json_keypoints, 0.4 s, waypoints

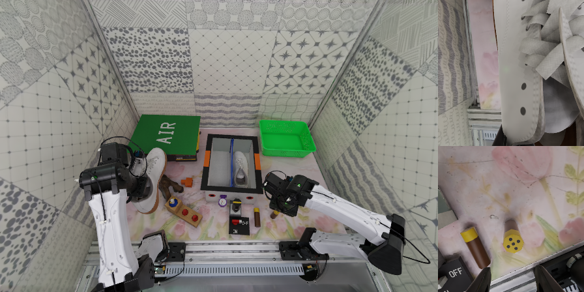R 140 -199 141, 17 -12 -98, -42 -91 4, 45. L 156 363 295, 34 15 -93, -9 -98 -19, 11. Camera -132 80 886, 63 -2 -77, -1 -100 2
{"right": {"points": [119.9, -185.1, 258.0, 153.5, -170.0, 139.3, 126.4, -228.5, 141.8]}, "left": {"points": [115.6, 345.4, 406.3, 155.0, 348.4, 292.0, 157.7, 378.5, 297.8]}}

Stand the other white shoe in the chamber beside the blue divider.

{"right": {"points": [114.7, -191.8, 240.6, 148.9, -172.6, 122.7, 118.9, -229.8, 122.4]}, "left": {"points": [139.8, 298.7, 438.1, 196.0, 313.2, 332.6, 195.8, 332.7, 337.1]}}
